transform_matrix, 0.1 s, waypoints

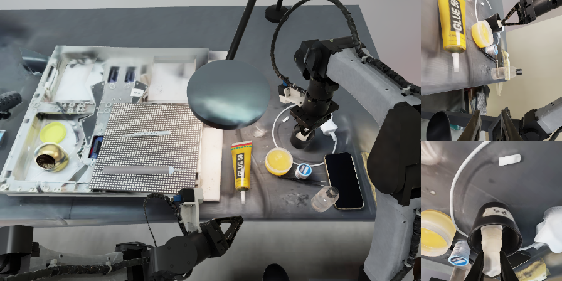R 389 -233 73, -11 -6 -99, 56 -83 -1, 18. L 145 -35 92, 55 -77 -32, -7 -42 90, 24. Camera -1 4 710, 49 2 -87, 1 -100 -2
right matrix: 0.820 0.563 -0.108 0.389 0.560 -0.827 -0.060 -0.233 -0.122 -0.011 -0.992 0.073; gripper: 0.018
left matrix: 0.830 -0.067 0.553 0.145 0.479 -0.422 -0.770 -0.035 0.285 0.904 -0.318 0.092; gripper: 0.024

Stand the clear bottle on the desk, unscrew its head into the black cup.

right matrix: 0.822 0.564 -0.082 0.396 0.561 -0.826 -0.059 -0.233 -0.101 0.003 -0.995 0.057; gripper: 0.000
left matrix: 0.834 -0.071 0.548 0.145 0.474 -0.419 -0.775 -0.035 0.284 0.905 -0.316 0.092
